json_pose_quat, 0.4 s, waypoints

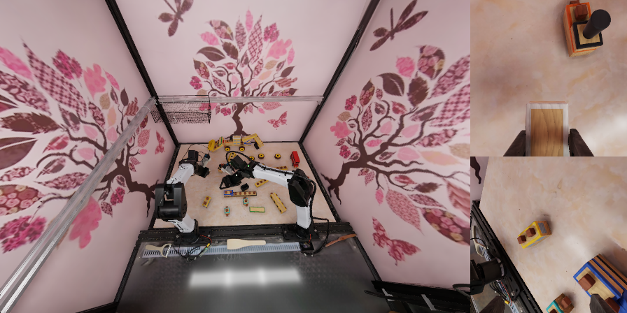R 244 124 125, -15 68 -72, 46 -60 -66, 68. L 373 260 96, 40 -26 -88, -49 -87 3, 31. Camera -140 80 871, 64 -3 -77, -4 -100 0
{"right": {"position": [0.244, 0.124, 0.125], "rotation": [0.372, -0.894, -0.247, -0.021], "gripper": 0.068}, "left": {"position": [0.373, 0.260, 0.096], "rotation": [0.078, 0.938, -0.243, 0.232], "gripper": 0.031}}

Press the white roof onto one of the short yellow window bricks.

{"right": {"position": [0.242, 0.133, 0.114], "rotation": [0.501, -0.793, -0.345, -0.027], "gripper": 0.067}, "left": {"position": [0.241, 0.256, 0.107], "rotation": [0.060, 0.940, -0.227, 0.245], "gripper": 0.000}}
